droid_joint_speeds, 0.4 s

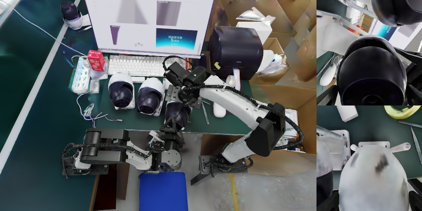R joints 44 86 78 -69 11 59, 239 -120 178, 29 1 -96, -26 -96 -9, 93. L joints -93 117 49 61 -79 -120, 146 -90 136, 97 -23 -2, 11 38 92, 93. Camera -163 -4 887, 47 -2 -88, -2 -100 1

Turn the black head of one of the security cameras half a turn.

[-0.01, -0.01, 0.10, -0.11, 0.00, -0.01, 0.00, -0.03, 0.00, 0.00, -0.02, -0.03, -0.01, 0.00]
